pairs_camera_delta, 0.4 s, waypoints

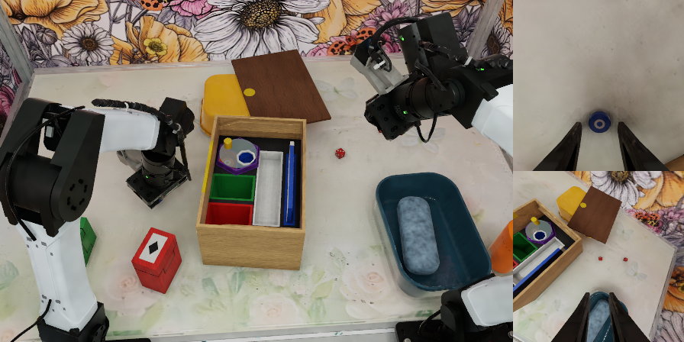R 202 -99 796, -25 1 97, 79 -57 21, 26. L -204 49 972, -19 46 86, 66 -59 46, 46. Camera 813, 0 -61 -79

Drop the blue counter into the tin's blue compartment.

R: position x=+0 y=+0 z=+0 rotation rx=-0.2 ry=-0.1 rz=+0.0 | L: position x=-2 y=+1 z=+5 rotation rx=+0.5 ry=-0.1 rz=+0.0 grip=+1
